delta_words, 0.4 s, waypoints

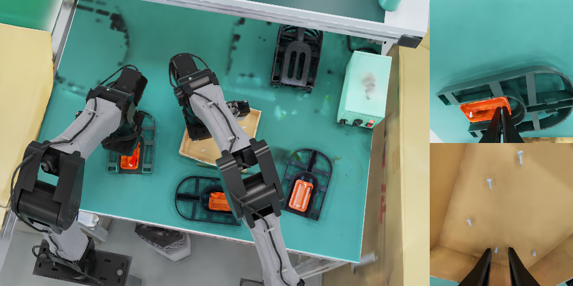R -38 1243 420, 0 100 -2, 24 -2 -97, 26. L -207 1231 382, 0 100 -2, 30 2 95, 3. Camera 1262, 0 96 30, 100 0 0

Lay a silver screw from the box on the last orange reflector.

R left 2 down 10 tipaway 0 close 3 L near 1 tipaway 0 close 3
